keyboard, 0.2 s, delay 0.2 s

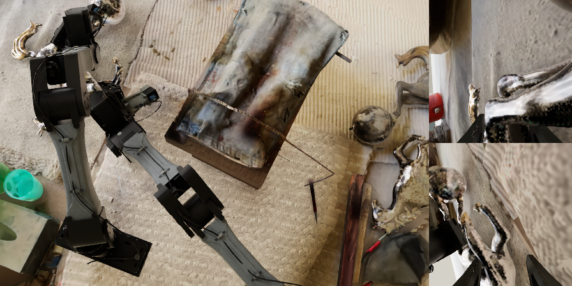R -269 1179 468, -21 61 76, 29 78 -55, 52. L -415 1175 638, -55 63 55, 64 74 -21, 49. Camera 1229, 0 96 27, 100 0 0

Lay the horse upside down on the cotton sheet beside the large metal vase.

R> d2 r7 s6 k1 x1 L> d6 r12 s5 i1 q1 l1
